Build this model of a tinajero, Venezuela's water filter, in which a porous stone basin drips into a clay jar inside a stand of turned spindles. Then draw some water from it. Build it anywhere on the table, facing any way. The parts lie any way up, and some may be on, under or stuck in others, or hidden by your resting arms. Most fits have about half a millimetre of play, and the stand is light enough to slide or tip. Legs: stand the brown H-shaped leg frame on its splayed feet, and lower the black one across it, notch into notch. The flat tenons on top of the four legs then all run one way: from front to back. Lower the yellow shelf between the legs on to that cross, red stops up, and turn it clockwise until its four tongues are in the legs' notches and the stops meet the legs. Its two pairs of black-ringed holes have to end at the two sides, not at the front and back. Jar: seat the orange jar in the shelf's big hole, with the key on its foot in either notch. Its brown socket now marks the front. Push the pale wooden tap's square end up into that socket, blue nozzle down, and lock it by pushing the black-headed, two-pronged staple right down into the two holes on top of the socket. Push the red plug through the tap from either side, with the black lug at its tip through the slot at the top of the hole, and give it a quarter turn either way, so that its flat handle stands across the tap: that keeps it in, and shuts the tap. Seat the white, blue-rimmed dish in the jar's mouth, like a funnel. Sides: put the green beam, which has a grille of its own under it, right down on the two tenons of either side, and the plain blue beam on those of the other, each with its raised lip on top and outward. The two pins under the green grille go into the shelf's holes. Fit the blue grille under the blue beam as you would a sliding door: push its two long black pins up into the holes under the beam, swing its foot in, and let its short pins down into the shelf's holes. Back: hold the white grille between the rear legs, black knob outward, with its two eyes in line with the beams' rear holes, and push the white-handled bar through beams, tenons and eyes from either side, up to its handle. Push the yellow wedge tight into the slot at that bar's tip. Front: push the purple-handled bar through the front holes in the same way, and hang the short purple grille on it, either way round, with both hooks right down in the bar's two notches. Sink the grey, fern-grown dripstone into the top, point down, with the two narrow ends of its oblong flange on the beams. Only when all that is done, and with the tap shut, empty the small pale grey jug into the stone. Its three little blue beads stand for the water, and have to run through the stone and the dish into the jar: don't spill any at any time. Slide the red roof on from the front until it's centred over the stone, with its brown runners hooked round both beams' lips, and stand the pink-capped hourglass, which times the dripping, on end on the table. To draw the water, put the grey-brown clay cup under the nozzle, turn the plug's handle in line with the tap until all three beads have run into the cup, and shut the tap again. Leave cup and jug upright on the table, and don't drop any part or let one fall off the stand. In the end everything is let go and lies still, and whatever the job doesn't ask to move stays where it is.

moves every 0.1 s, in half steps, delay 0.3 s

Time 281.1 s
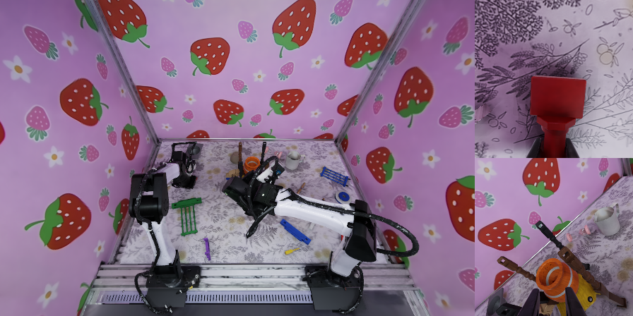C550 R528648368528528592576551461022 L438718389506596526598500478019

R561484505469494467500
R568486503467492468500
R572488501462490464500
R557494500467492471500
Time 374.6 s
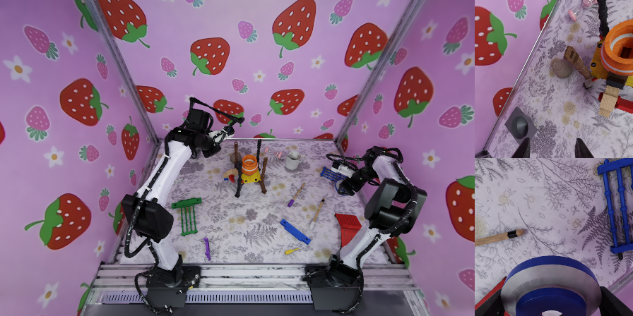C550 R623693373481597517578504563078 L482646399531571563548546425037

R426398543521544535490 L559396521542476449500
R426398543518544536490 L558396515542478446500
R426398543517544537490 L557394510542480444500
R425396544516544539490 L556398504541482441500
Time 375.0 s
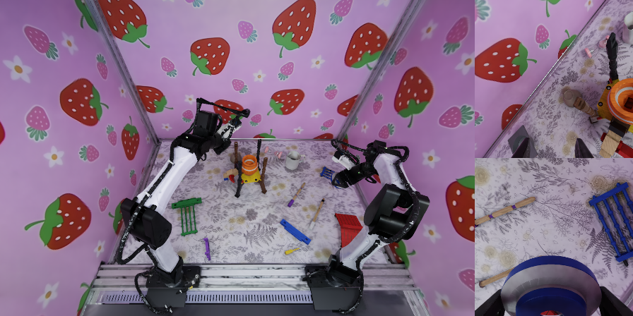C550 R613683377471591529587513547078 L492638401535555576563546437037

R424396546516542542490 L556398499541484438500
R423394547515540543490 L550402492539486437500
R423394550515540543490 L547402487537488436500
R445410541516530532490 L527410490532490449500
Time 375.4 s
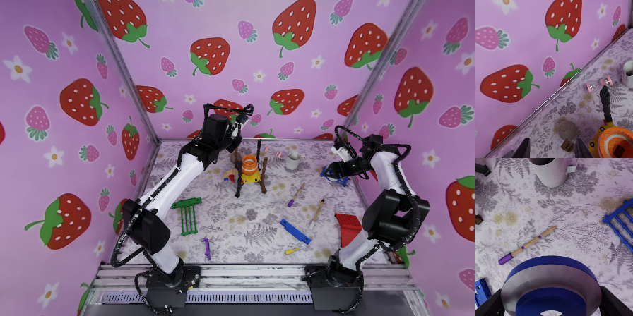C550 R602673381462585537591528529078 L503632402541536584575538447037

R444410538513528532490 L523414485531490448500
R439406539514528535490 L524418478532492444500
R448414536514522528490 L518430479524494453500
R438408537513520532490 L523436472524496451500
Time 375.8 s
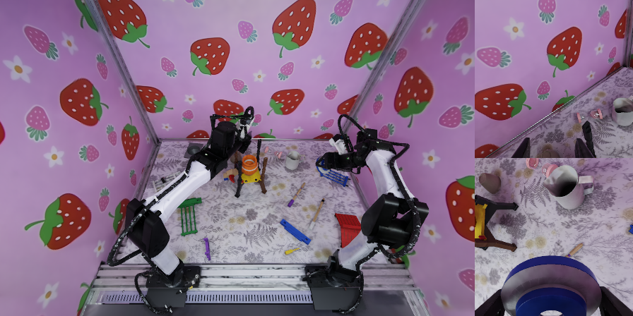C550 R594666385455578543589544514078 L511627401544519588584527452037

R434400539513524537490 L520434470526496445500
R445410534513520529490 L515446473522496454500
R436406533513518532490 L515452466522498449500
R432400535511520536490 L513448462523498445500
